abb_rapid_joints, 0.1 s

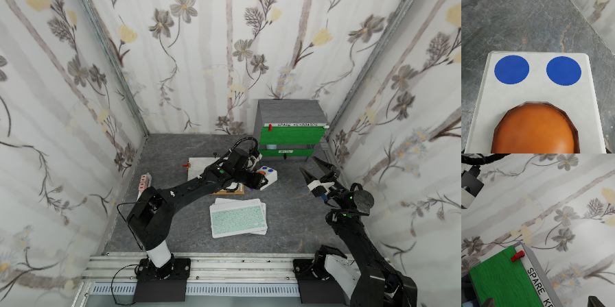R joints -14 55 21 58 -54 -44, 288 -233 325, 71 66 23, 16 -47 87, 60. L joints -44 98 74 -14 21 -19, 310 -71 189, 27 -75 -60, -66 -60 45, 75. Camera -107 61 878, 63 -1 -78, 0 -100 2
T_ROB_R: MoveAbsJ [-13.6,55.0,20.6,58.3,-54.3,-43.8], vmax, fine, tool0;
T_ROB_R: g_MoveTo 59.6;
T_ROB_L: MoveAbsJ [-44.0,97.9,73.9,-14.0,21.1,-18.8], vmax, fine, tool0;
T_ROB_L: g_MoveTo 74.8;

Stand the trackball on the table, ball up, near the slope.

T_ROB_R: MoveAbsJ [-14.6,56.4,23.7,50.8,-48.0,-38.2], vmax, fine, tool0;
T_ROB_R: g_MoveTo 54.5;
T_ROB_L: MoveAbsJ [-46.3,105.4,76.5,-6.3,7.7,-18.4], vmax, fine, tool0;
T_ROB_L: g_MoveTo 33.2;
